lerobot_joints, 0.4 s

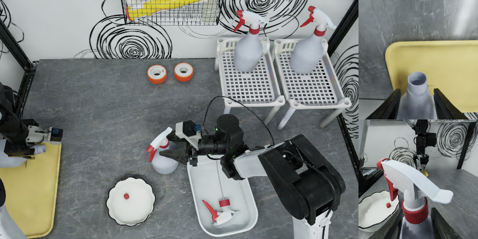R joints 27 121 51 61 -61 -8, 334 34 129, 1 100 -7, 100 -2 -2, 45. L joints 20 118 89 -61 -1 105, 361 436 59, -1 2 -100, -100 -9 0, 52. Camera 6 1 845, 50 -1 -87, -2 -100 0
{"right_j1.pos": 26.6, "right_j2.pos": 120.8, "right_j3.pos": 51.5, "right_j4.pos": 60.7, "right_j5.pos": -61.1, "right_j6.pos": -7.7, "right_grip.pos": 50, "left_j1.pos": 19.7, "left_j2.pos": 118.2, "left_j3.pos": 88.8, "left_j4.pos": -60.9, "left_j5.pos": -1.3, "left_j6.pos": 104.8, "left_grip.pos": 58}

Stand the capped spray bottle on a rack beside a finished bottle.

{"right_j1.pos": 26.7, "right_j2.pos": 120.9, "right_j3.pos": 51.6, "right_j4.pos": 60.3, "right_j5.pos": -61.1, "right_j6.pos": -7.7, "right_grip.pos": 27, "left_j1.pos": 19.7, "left_j2.pos": 118.1, "left_j3.pos": 87.4, "left_j4.pos": -59.5, "left_j5.pos": -0.9, "left_j6.pos": 104.9, "left_grip.pos": 57}
